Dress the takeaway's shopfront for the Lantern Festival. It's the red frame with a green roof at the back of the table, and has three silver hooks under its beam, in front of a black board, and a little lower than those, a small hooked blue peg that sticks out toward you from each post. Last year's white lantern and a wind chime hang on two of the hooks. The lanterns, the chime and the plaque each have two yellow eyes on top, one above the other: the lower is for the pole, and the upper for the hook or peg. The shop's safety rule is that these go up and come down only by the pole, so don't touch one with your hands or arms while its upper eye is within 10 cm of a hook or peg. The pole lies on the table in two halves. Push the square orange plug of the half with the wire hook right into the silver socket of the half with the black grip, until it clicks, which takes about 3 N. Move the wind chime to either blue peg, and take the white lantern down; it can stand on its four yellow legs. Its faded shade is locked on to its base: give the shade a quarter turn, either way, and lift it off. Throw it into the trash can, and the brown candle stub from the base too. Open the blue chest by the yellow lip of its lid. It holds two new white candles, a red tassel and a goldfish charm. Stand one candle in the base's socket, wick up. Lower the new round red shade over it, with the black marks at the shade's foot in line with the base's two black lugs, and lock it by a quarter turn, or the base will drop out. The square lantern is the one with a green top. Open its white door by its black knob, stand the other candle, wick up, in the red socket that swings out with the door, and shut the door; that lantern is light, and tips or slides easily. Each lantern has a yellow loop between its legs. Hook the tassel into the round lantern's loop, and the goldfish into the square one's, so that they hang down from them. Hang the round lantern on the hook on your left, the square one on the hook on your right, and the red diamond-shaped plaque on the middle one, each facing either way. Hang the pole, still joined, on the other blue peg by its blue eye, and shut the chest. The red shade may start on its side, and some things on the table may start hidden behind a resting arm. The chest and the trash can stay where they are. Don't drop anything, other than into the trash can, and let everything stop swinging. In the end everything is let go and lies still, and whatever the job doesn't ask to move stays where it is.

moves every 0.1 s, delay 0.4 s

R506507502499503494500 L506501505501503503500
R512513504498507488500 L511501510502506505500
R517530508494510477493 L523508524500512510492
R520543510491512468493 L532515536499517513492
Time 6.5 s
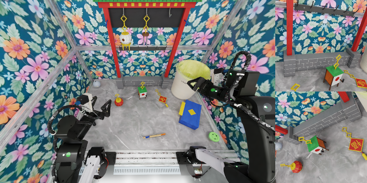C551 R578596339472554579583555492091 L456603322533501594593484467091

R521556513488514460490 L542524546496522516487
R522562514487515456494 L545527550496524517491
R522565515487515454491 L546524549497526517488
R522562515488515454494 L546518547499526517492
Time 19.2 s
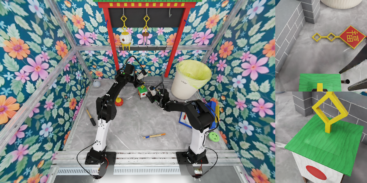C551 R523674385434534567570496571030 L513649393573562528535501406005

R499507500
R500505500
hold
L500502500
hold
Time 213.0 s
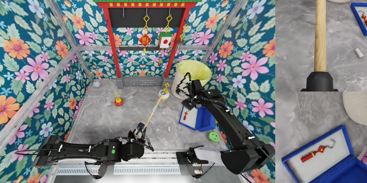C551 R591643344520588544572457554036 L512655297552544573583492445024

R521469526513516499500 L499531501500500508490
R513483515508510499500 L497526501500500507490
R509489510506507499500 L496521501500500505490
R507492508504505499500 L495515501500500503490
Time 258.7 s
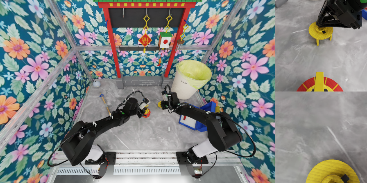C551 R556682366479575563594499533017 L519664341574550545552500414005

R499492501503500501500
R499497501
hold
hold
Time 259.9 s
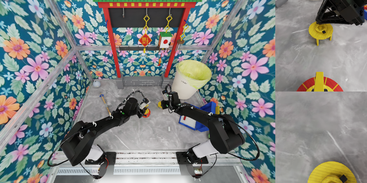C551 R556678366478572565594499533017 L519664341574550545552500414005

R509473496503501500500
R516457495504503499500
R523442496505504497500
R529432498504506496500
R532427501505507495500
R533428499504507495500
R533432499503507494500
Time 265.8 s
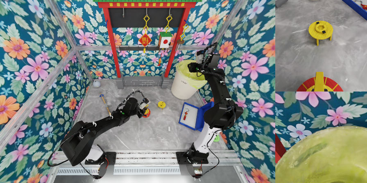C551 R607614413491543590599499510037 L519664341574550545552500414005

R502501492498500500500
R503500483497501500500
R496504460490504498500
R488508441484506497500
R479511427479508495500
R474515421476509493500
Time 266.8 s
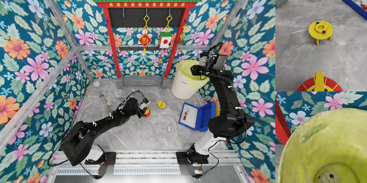C551 R604610395497551586600497505037 L519664341574550545552500414005

R478561431464510499500
R478564433464510500500
R479567437464509501500
R478568440465508501500
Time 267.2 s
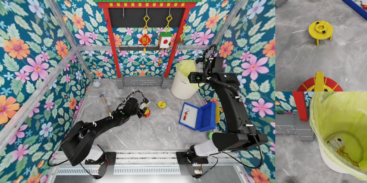C551 R592612372503567574600494501034 L519664341574550545552500414005

R479570443465507502500
R479569446466506503500
R479569448466506504500
R477569450466505505500
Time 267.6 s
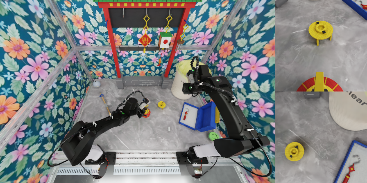C551 R583628355504586551600497497033 L519664341574550545552500414005

R475571450465504505500
R475574450463504505500
R477572452464503504500
R479567454466503503500
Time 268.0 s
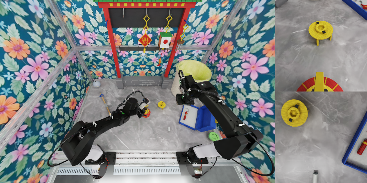C551 R576648340502597523600500493033 L519664341574550545552500414005

R486550462473502501500
R492536468479500499500
R498520477486500498500
R500512482489499498500
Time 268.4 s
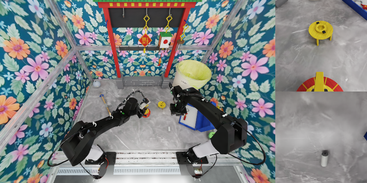C551 R569669328497600492599502489033 L519664341574550545552500414005

R502508484490499497500
R502508483490499497500
R503508483490499496500
R503508483490498496500
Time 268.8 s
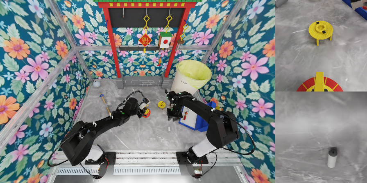C551 R566679323494598479599503487033 L519664341574550545552500414005

R504506484490498496500
R504503487492499497500
R503500491495499498500
R502499495
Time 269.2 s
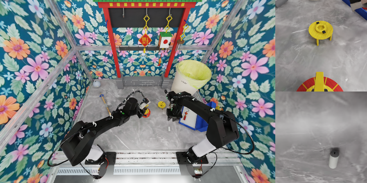C551 R566680322494597478599503487033 L519664341574550545552500414005

R501499497
hold
hold
hold
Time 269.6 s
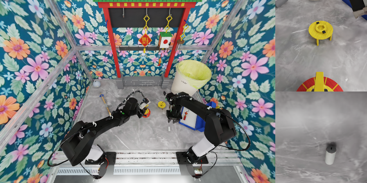C551 R566681319497596471599500488033 L519664341574550545552500414005

hold
R499507503503501501500
R497514505504503501500
R496523503504504502500
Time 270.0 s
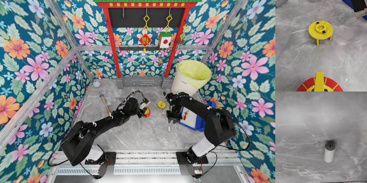C551 R567681318497595470599499488033 L519664341574550545552500414005

R495526503505506502500
R495520505505505502500
R495516503504504502500
R496513502503503502500
R497510500502503501500
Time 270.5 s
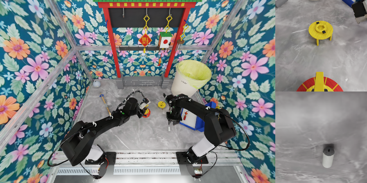C551 R567685316498595469599498487033 L519664341574550545552500414005

R497506502502503501500
R496502506503502502500
R495504507503502502500
R495507506503502502500
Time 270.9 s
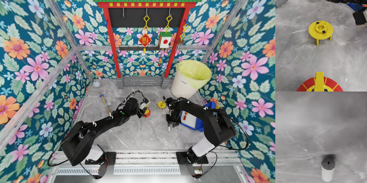C551 R567691314497595469599498485033 L519664341574550545552500414005

R495510505503502502500
R495511504503502502500
R495509504503502502500
R495508505503502502500
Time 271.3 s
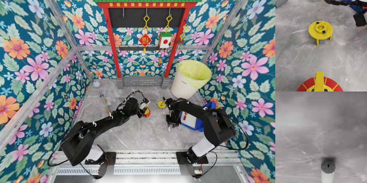C551 R567692314497595470599498484033 L519664341574550545552500414005

R496509504503502501500
R496508504502502501500
R497508502
R497508502501502501500
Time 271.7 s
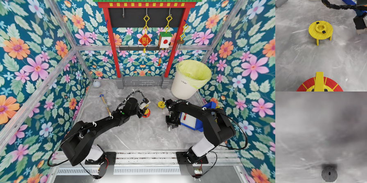C551 R567694313497595470599498484033 L519664341574550545552500414005

R497506502
R497504503
R496503505
R496502504
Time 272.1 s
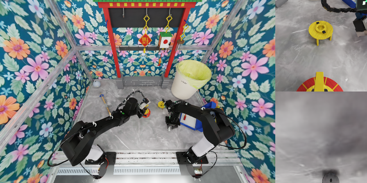C551 R567696313497595470599498484033 L519664341574550545552500414005

R497502504
R497502504
R497501504
R498501503
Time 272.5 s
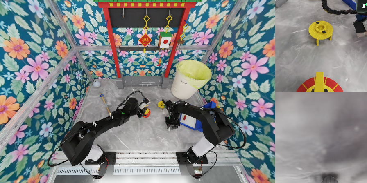C551 R567697312497595470599498483033 L519664341574550545552500414005

hold
hold
hold
hold
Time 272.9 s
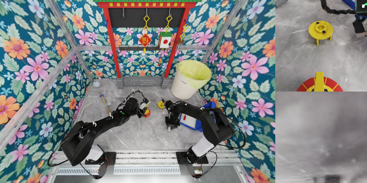C551 R566697313496596471598499482033 L519664341574550545552500414005

hold
R500500500500499500495
R500500500500499500495
R500500500500499500490
R500499500500500500490
R500499500500500500493
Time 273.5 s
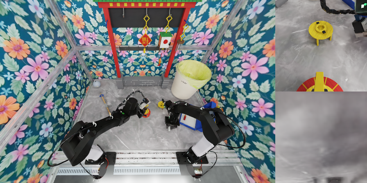C551 R566697313495596471598499482032 L519664341574550545552500414005

hold
hold
hold
hold
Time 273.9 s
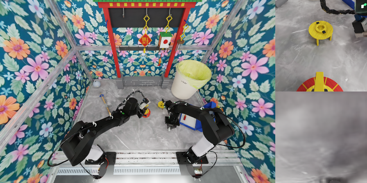C551 R566698313495596471598499482019 L519664341574550545552500414005

R500499500500500500495
R500499500500500500495
hold
hold
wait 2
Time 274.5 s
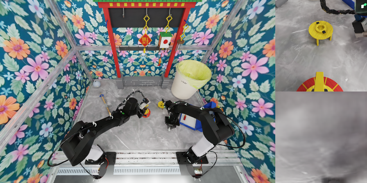C551 R566698313495596471598499482016 L519664341574550545552500414005

R500500500500500500495
R500500500500500500495
R500500500500500500495
R500500500500500500505
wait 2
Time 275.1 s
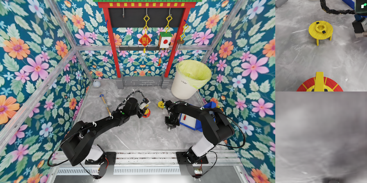C551 R566698313495596471598499482015 L519664341574550545552500414005

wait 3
R502491498499499499500
R503482495498499499500
R501471506506497500500
R499464519515495502500
R496463538532490504500
R494467551544486505500
R493472556550484506500
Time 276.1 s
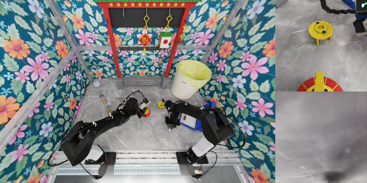C551 R566696313496595469598498482015 L519664341574550545552500414005

R493475558552484506500
R493473560553484506500
R491467564556485506500
R489459565559484507500
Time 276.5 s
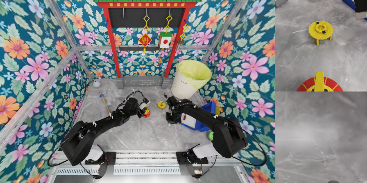C551 R565685321492600497599508491015 L519664341574550545552500414005

R488452566561484508500
R489447563562484509500
R490442560564485509500
R490440554563485509500
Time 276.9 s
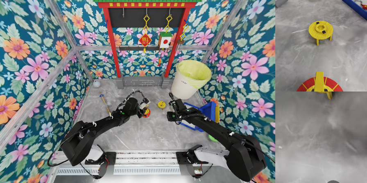C551 R563680332482591537598514512015 L519664341574550545552500414005

R489436551563485509500
R491446545554487508500
R493458538546489507500
R494469532536491505500
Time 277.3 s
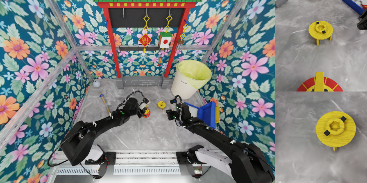C551 R562676344469565570594510532015 L519664341574550545552500414005

R494474528529493504500
R491476524522495503500
R489481522516496503500
R490482522512497502500
